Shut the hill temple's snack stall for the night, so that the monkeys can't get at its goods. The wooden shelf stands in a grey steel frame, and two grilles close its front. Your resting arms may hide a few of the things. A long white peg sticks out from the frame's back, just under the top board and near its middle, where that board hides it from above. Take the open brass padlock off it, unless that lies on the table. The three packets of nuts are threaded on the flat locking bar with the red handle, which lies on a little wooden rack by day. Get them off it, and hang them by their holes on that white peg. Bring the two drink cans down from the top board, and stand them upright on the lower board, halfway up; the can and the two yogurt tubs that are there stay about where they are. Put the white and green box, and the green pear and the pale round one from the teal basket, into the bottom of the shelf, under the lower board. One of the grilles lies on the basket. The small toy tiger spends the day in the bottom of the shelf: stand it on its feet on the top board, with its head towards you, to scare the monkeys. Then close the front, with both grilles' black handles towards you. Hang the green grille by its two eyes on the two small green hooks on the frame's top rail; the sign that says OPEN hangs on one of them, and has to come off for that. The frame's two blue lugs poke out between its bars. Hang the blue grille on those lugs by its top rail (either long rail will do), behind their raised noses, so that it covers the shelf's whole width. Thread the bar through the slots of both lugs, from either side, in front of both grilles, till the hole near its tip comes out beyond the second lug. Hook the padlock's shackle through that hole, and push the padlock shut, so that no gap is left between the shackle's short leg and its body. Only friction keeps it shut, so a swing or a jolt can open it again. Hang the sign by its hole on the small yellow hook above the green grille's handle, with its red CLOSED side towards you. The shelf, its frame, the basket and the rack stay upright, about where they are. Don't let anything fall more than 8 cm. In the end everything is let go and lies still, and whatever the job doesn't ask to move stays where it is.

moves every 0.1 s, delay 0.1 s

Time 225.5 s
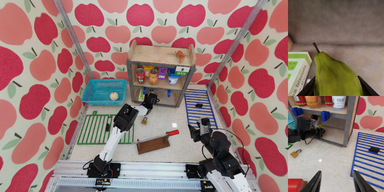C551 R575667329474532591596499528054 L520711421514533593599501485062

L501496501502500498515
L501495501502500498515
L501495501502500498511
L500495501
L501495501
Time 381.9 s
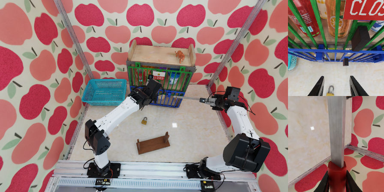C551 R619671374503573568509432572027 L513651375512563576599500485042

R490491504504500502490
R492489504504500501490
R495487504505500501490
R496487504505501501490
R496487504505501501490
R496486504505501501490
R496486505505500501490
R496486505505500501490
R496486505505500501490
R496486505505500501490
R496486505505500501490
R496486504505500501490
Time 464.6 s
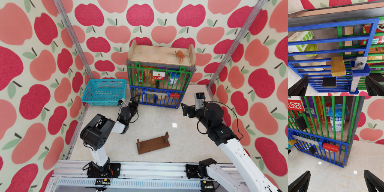C551 R568647354476533591597500525093 L491677384535504594511401500093

R500501497 L502479500501495489500
R500501497 L502480499502497491500
R500501497 L502482498502499493500
R500500497 L502484498502500495500
R501498498 L501484498502500496500
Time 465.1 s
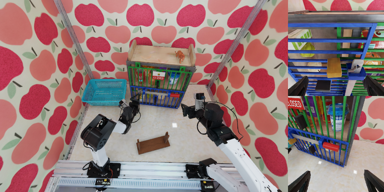C551 R568648353476534591597500526093 L491676384531503595504400502093

R501498499 L502484497503501496500
L502484497503501496500
L502484497503501497500
L502484497503501497500
L503484497503501497500
L503484497503501497500
L503484497503502497500
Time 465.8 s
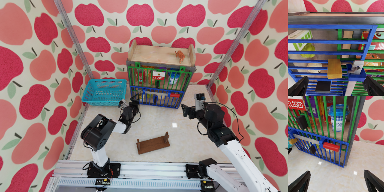C551 R568648353475533591596499527093 L491676384530504595504400502093

L503484497503502497500
L503484497503502497500
L503484497503502497500
L503484497503502497500
L503484497503502497500
L503485497503501497500
L503490498502501498500
L502496499
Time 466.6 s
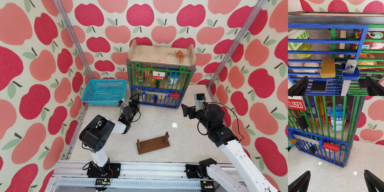C551 R569648353475532591596499526093 L491673384530501595502400500093

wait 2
L501504506499501500500
L501508513498501500500
L503509517
L504514519496500501500
L504519518495500502500
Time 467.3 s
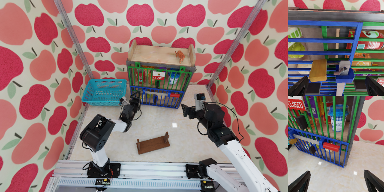C551 R569648353475532591596499526093 L493669387531498595500400498093

L505519518495500502500
L505518518496500502500
L505517517496500502500
L502517512496500502500
L500517508496500502500
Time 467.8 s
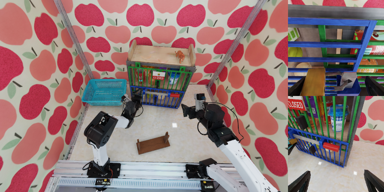C551 R569648353475532591596499526093 L496670393531498595500400498093

L499517505496500502500
L499517504497500502491
L498517504497500502491
L498516504497500502487
L498514503497500501491
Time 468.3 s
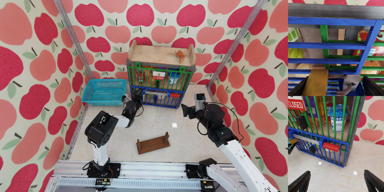C551 R569648353475532591596499526093 L496671393531500595501400499080

L498508503498500501489
L498502502499500500494
L498499502500500500491
L498496502501500500493
L498496502501500500491
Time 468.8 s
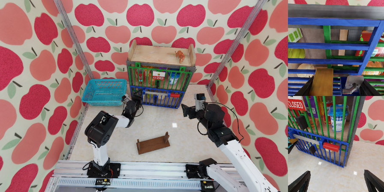C551 R569648353475532591596499526093 L496671394531501595501400500066

L498496501500500500494
L498496501500500500492
L498497501500500500494
L498498501500500500493
L498498501500500500495
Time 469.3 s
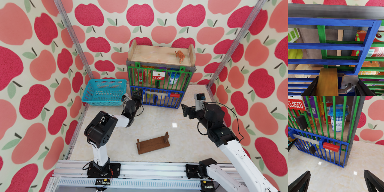C551 R569648353475532591596499526093 L496670394531500595501400500054

L498499501499500501492
L498499501499500501493
L498499501499500500494
L498499501500500500494
L498499501500500500504
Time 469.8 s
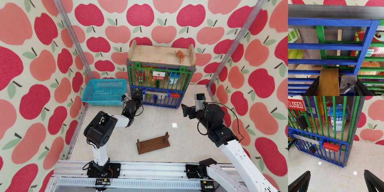C551 R569648353475532591596499526093 L496669394531500595501400500051

L498499501
L498499501
L498499501
L498499501
L498499501
L498499501
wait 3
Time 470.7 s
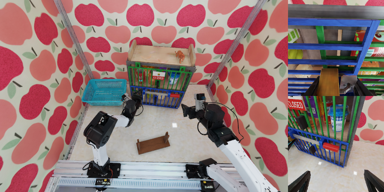C551 R569648353475532591596499526093 L496669394531501595502400500051

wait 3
L499500500500499499509
L499501499
L499502498500500500514
L499502498
L499503497500500500496
L501504496500500500491
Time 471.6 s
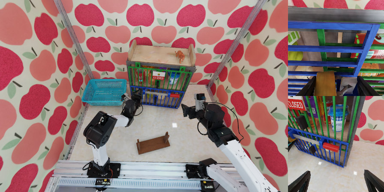C551 R569648353475532591596499526093 L495670394531501595501400501062

L501505495
L501505494
L501506494500500501507
L501506493500500501507
L501505493500501501506
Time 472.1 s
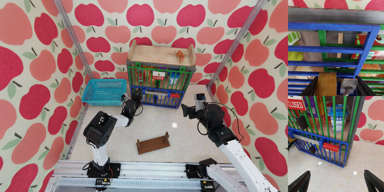C551 R569648353475532591596499526093 L495670394531501595500400501060

L501505493
L502505493501501501507
L502505493501501501506
L501505493501500501511
L501505493500500501508
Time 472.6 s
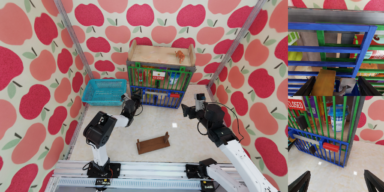C551 R569648353475532591596499526093 L495669394531500595500400500071

L501506485
L500506477
L497506471
L496504470
L497505471
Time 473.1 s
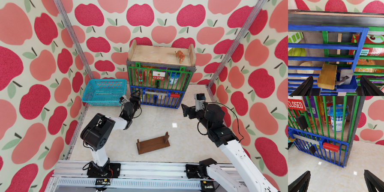C551 R569648353475532591596499526093 L492670389530501596500400501077

L497506473
L498508476500500501500
L499508480
L500505482
L500503484
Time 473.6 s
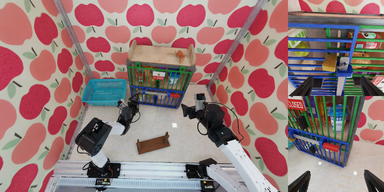C551 R569648353475532591596499526093 L490670381529500596500400500077

L501502485500502501500
L501503485
L501506485499502502500
L502509485498502502500
L503511488498502502500
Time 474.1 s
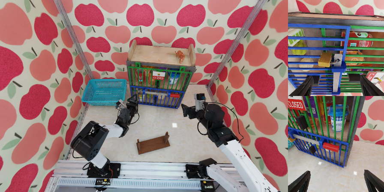C551 R569648353475532591596499526093 L488666377529498596499400498077

L504512491498502503500
L505513493497502503500
L505513493498502503500
L505513493498502503500
L504513493498502503500
L504513493498502503500
L504513493498502503500
L504512494498502503500
L504512494498502503500
L504512494498502503500
L504512494498502503500
L504512494498502503500
L504510494498502502500
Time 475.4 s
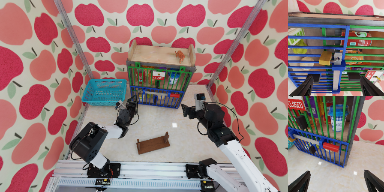C551 R569648353475532591596499526093 L488667376529498596499400499077

L505507496
L504504498
L503503499
L502503499
L502503499
L502503499
L502503499
L502503499
L502502499
L502502499
L501502500
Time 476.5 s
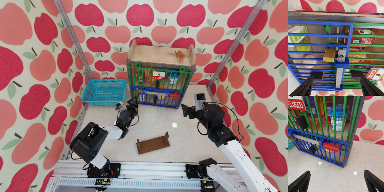C551 R569648353475532591596499526093 L489669375531500595500400500077

hold
hold
L500502500
hold
L500502501
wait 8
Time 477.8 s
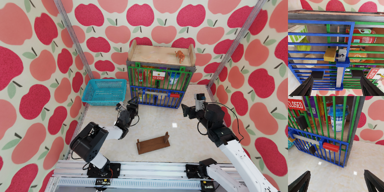C551 R569648353475532591596499526093 L489669375531500595501400500077

done
